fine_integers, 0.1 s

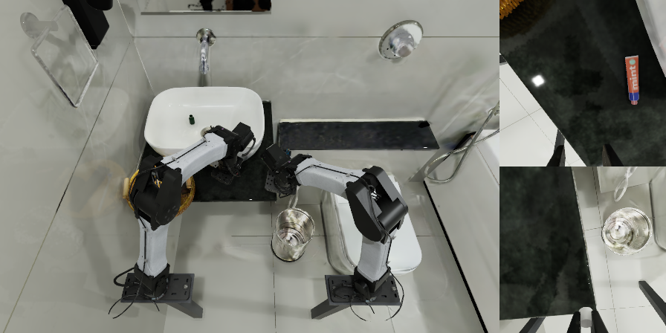R 330 -65 52, 31 10 -94, -16 -97 -15, 10. L 348 113 88, 13 10 -99, 88 -48 7, 31. Camera -151 20 905, 56 1 -83, 1 -100 -1
33021,-6541,5209,-29657,2802,-4631,960,34829,11339,8836,-26718,-15965,-2548,3055

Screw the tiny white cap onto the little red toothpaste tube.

33946,-7348,8413,-28366,-339,-7496,208,36493,10606,9217,-26082,-16062,-5062,2945
